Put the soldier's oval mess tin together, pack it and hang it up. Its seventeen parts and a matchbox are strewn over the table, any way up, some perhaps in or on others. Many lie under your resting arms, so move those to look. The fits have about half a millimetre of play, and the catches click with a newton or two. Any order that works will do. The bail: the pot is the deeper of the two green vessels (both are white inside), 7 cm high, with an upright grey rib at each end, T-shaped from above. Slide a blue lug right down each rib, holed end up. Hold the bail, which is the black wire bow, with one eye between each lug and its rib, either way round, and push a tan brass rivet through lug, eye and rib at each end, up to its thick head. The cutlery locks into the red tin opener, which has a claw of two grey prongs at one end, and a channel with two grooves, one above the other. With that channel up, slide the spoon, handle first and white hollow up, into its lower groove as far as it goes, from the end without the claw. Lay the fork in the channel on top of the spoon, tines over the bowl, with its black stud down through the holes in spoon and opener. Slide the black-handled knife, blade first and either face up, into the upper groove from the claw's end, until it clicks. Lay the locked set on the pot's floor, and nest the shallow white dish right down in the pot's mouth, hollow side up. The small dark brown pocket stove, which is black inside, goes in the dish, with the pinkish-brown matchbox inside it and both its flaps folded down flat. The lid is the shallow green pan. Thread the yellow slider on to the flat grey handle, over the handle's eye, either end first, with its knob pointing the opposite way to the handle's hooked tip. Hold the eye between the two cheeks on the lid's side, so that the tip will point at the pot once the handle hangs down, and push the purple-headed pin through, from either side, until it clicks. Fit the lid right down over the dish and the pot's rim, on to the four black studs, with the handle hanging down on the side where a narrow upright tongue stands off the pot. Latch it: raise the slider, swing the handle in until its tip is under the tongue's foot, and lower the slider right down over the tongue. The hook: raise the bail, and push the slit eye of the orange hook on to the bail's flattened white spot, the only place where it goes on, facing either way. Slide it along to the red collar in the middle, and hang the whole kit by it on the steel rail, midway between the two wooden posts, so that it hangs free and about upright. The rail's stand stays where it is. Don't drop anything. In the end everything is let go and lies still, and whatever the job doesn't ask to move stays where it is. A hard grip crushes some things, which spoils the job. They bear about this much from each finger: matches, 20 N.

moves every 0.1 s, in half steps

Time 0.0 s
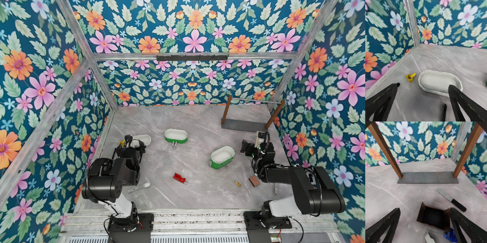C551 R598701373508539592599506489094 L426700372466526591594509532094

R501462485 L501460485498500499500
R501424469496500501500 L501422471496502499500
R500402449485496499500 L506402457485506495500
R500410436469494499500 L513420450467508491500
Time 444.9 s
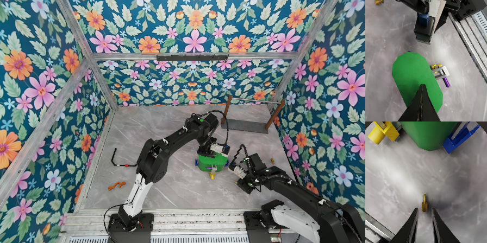C551 R574719320479596519568500573026 L540693344544587476452500412000

R506528490
R508522490
R508516490
R509516488
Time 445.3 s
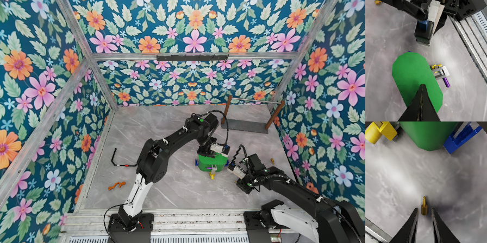C551 R573721321479596520568500573026 L540693344544587476452500412000

R509518486
R509518486
R509514488
R506508492
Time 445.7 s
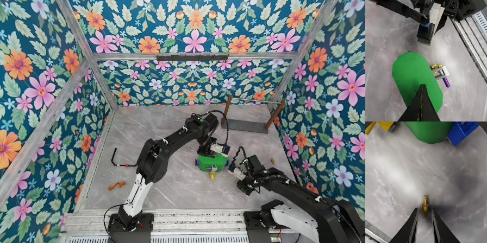C551 R574723319480596518569500573026 L540693344544587476452500412000

R503502497
hold
R501502498500500500474
R500502498500500500474
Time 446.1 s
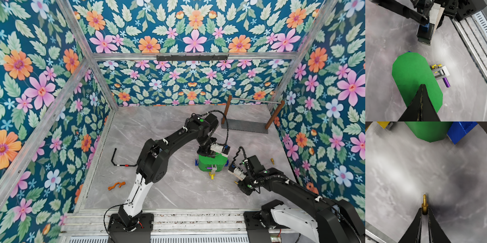C551 R575723319481597518569500572011 L540693344544587476452500412000

R500500498500500500490
R500500498500500500490
R500500498500500500490
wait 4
R502474500 L488474509499490502514
R504448501 L475446518497480507507
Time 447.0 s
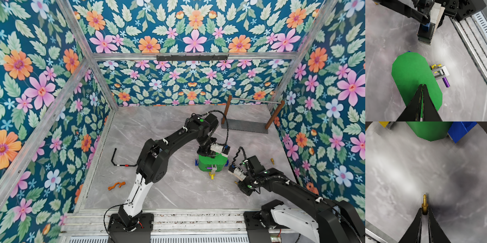C551 R575722318482597518569500572011 L540693344544587476453499412006

R513426520 L465450527496470509500
R522412542502498501490 L456466531497464513500
R528424541 L448490531495462515500
R524448548496480499490 L442498534496458517500
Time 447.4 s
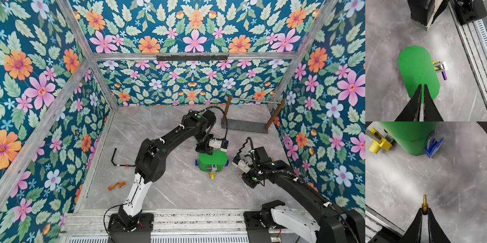C551 R579711325483596521571498570011 L536690347543588479466494406005

R518468558493464497490 L442496534496454517500
R512478559496462499490 L450492532499460515500
R512484569500458500490 L450492534499458515500
R516486576504456501490 L449494535499458515500
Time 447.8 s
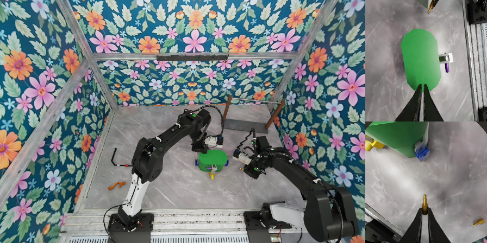C551 R582709334483598513560500580011 L529691350539590482484487402005

R515490574505460503490 L452494532501460512500
R518496578505454503490 L447494535501456514500
R519498582505450505490 L441494538502452516500
R513496565505460505490 L454490533505460511500
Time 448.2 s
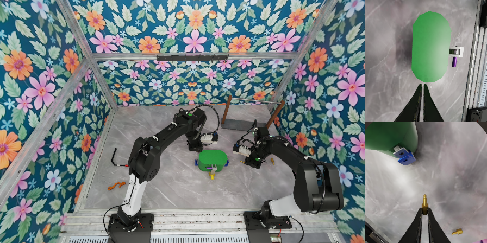C551 R585710344482598509547501588011 L523693353535592486501484401005

R497484542506456507490 L449494535503458514500
R480470521504452507490 L443496536503452514500
R472460519502446510490 L433498538504446516500
R468460514500446508490 L427498540502440516500
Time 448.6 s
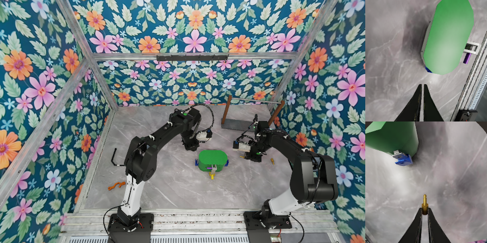C551 R585707351479597509526497597011 L515695356530595491526482405005

R480458486498450509490 L427494540504440518505
R495456462496454509490 L427496540504440518505
R504466462494468508490 L426498536506440517500
R500470475497480507490 L423498532506438517500
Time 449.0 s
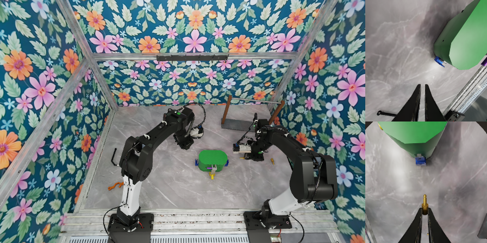C551 R584704348477597502507499600011 L507697360525597495549483414009

R498474490499488506490 L423496530506438515500
R495478497501494506490 L423494532508438515500
R496480501501496506490 L423496530508438515500
R497480503504498507490 L422498528508438517500
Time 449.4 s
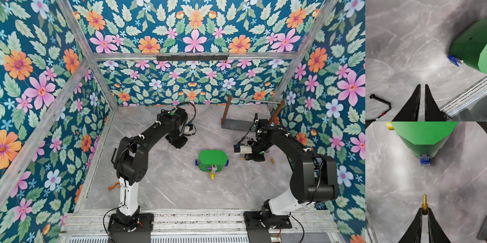C551 R584703346476597500503500600011 L497698362518598500572487431009

R497482503503498505490 L422498524508438517500
R498488500 L419496523510436516500
R498496499 L417494521510436518500
R500500500 L417494521512436518500
